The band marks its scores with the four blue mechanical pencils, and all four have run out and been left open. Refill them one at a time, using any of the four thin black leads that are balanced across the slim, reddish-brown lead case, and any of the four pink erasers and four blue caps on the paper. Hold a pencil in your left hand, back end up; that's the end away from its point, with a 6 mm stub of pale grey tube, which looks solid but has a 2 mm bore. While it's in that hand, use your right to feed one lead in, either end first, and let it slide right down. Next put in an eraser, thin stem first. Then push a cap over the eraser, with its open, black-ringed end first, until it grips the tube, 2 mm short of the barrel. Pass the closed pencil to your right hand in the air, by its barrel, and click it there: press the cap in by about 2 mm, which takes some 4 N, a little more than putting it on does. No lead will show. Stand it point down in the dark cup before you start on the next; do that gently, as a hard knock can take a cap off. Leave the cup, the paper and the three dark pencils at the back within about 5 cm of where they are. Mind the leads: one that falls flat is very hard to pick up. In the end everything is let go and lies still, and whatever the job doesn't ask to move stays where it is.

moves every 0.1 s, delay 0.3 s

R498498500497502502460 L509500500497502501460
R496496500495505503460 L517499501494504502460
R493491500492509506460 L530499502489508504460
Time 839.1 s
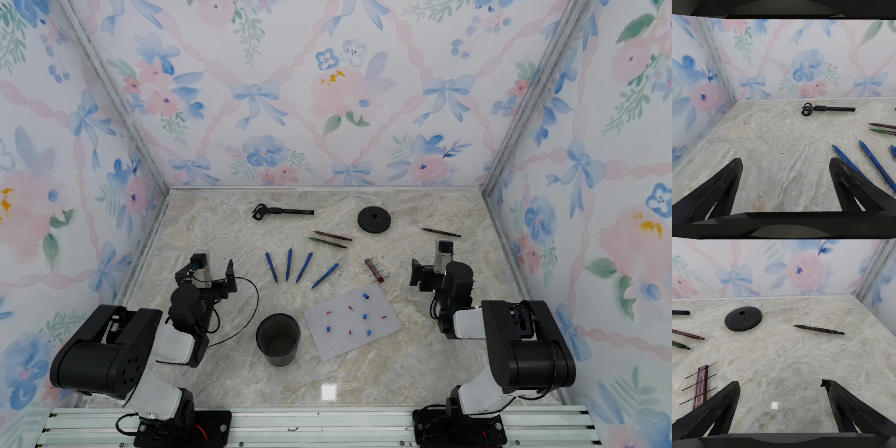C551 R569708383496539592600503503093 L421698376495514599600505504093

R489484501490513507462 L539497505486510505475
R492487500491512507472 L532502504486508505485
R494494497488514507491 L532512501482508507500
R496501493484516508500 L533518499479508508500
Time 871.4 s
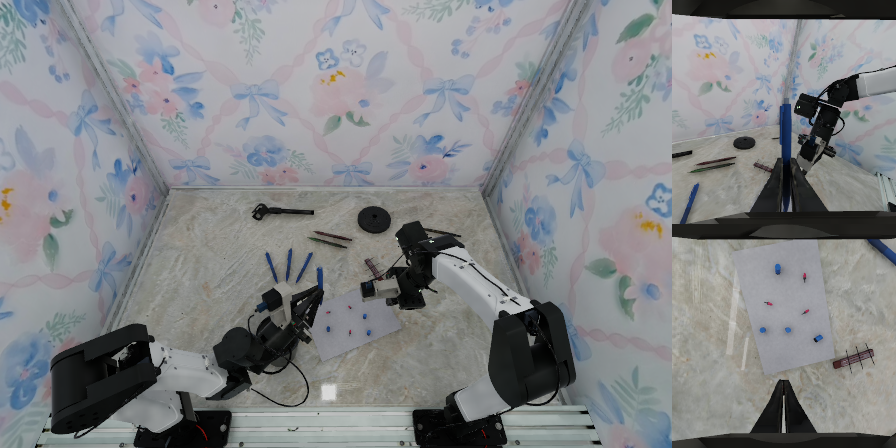C551 R535700347464593502487493599004 L494667339568476569566481428009

R485437495502515524497
R484436495502515525497
R483437495502516525497
R482436496502516525497
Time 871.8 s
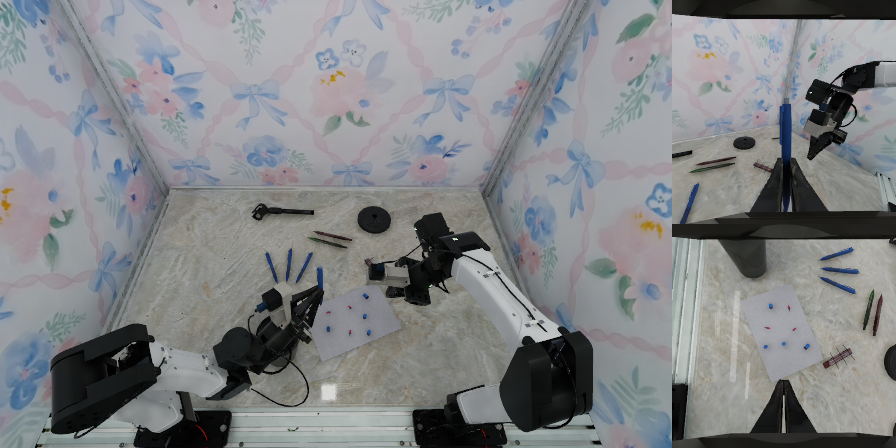C551 R532685346446584508503492600004 L494667339568476569566481428009

R480435497503516525497
R478435499504516525497
R476435500505517525497
R473436499505516526497
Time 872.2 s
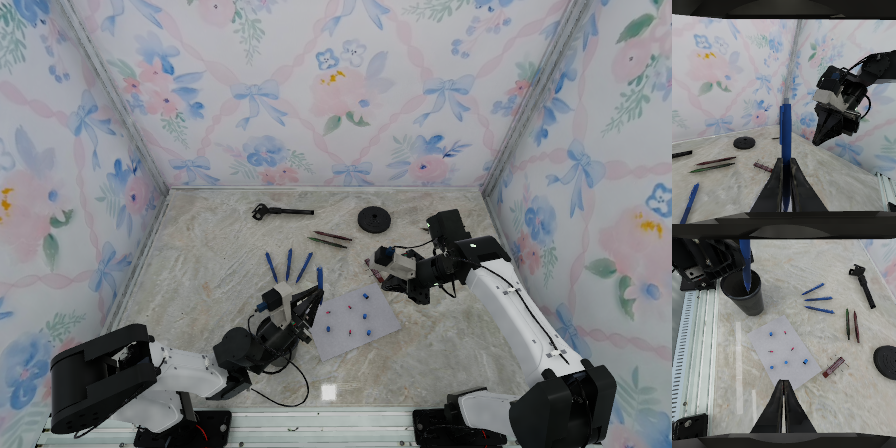C551 R527672344431571516520498598004 L494667339568476569566481428009

R471440500504516526497
R471442502504517526497
R469444506504518526497
R469444509505521526497
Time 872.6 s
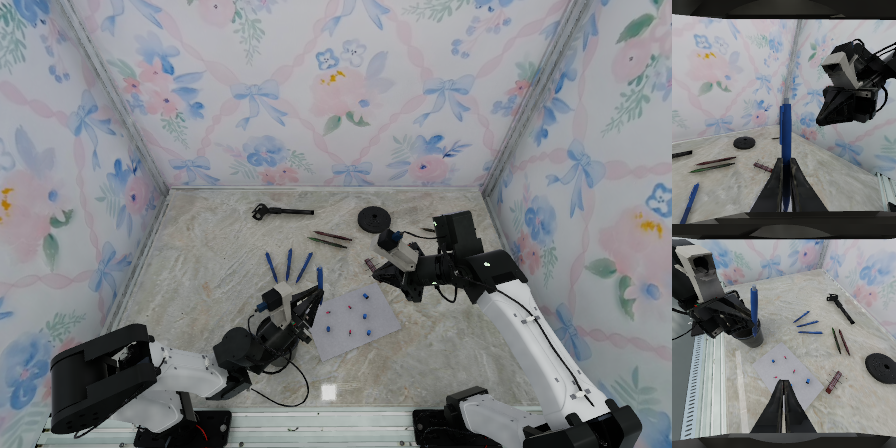C551 R518657342420553528535504594004 L494667339568476569566481428009

R470447513506522526497
R472449516507522525497
R485455517508519521497
R489457518509518519497
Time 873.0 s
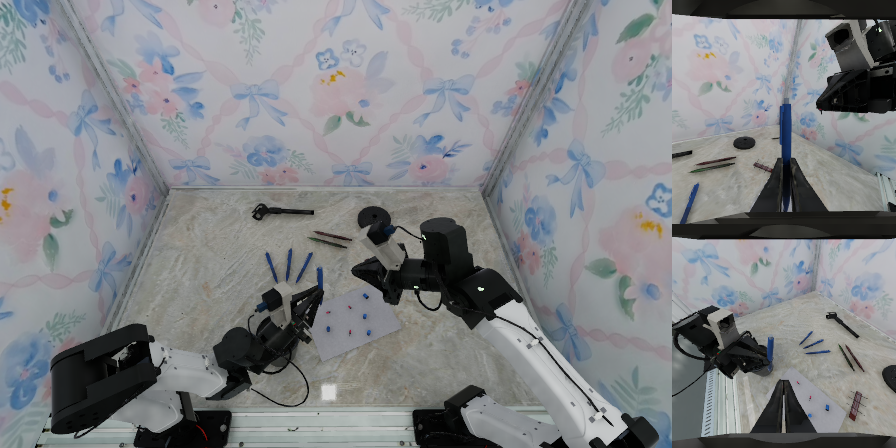C551 R507651340415541534543514589004 L494667339568476569566481428009

R490462517509517518497
R492466513508513516497
R494468512508512515497
R496467513508512515497
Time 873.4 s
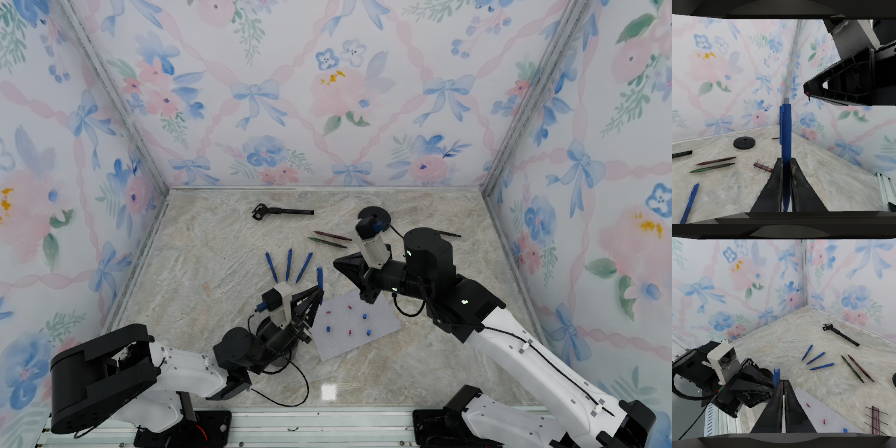C551 R499647342416530545551519584004 L494667339568476569566481428009

R497467509509510514497
R499470506508508512497
R501472504508507510497
R501474503508506510497
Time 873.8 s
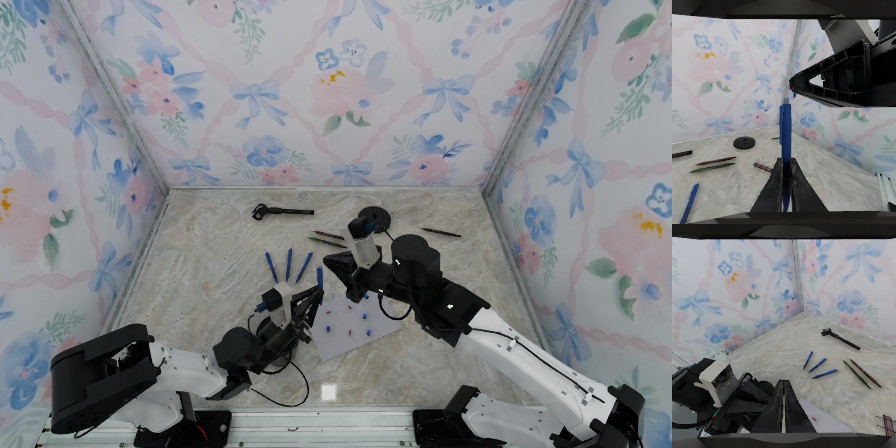C551 R495647344417526549555522581004 L494667339568476569566481428009

R501475502508505509497
R502477502508505508497
R502476501507505508497
R503476500507505508497
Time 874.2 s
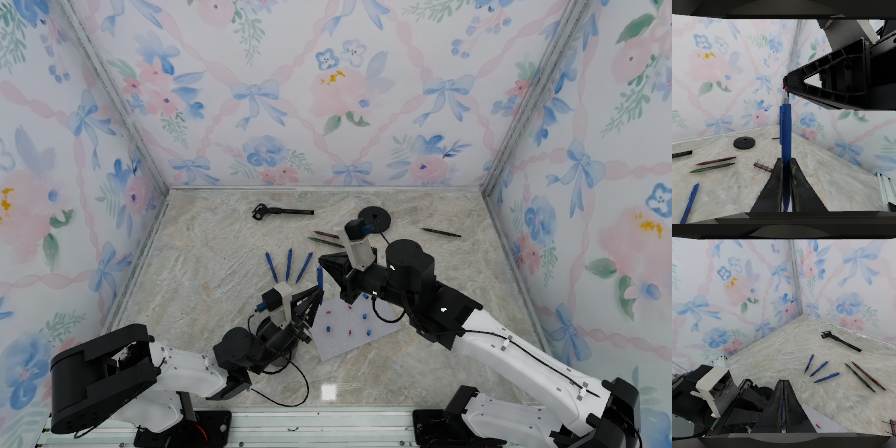C551 R493648344417523551556523580004 L494667339568476569566481428009

R503476501507504508497
R503476501507504508497
R504476500506503507497
R504475500506503507497
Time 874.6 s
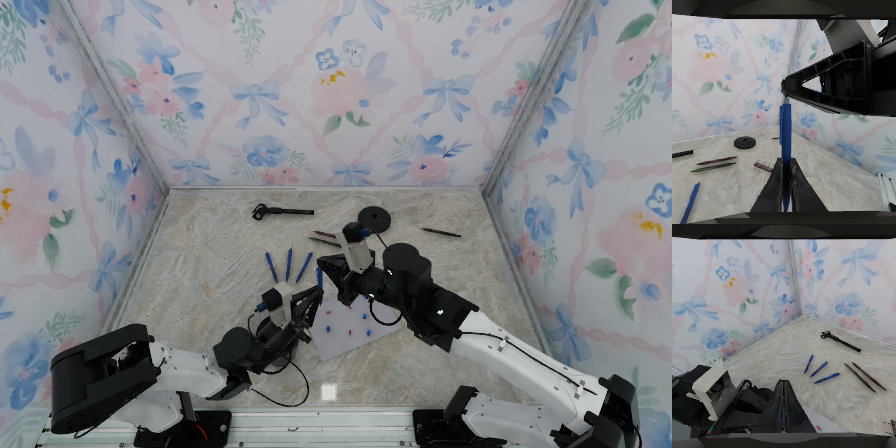C551 R493648344418522553557522579004 L494667339568476570567480428009

R504476500506503507497
R504475500506503507497
R504475500506503507497
R504477500506502507497
